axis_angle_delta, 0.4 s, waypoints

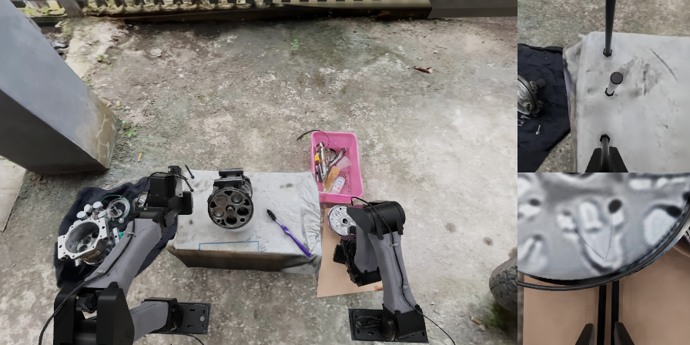R 250 -270 40, 49 -6 -87, -20 -98 -4, 18. L 345 319 318, 54 3 -84, 5 -100 0, 7. Camera 50 47 1106, 45 3 -89, 3 -100 -2

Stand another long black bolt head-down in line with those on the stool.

right position: -1.4 -0.6 -0.3; rotation: -0.44 0.86 -0.27 2.7; gripper: 1.7
left rotation: 0.02 1.00 0.02 0.1; gripper: 0.0
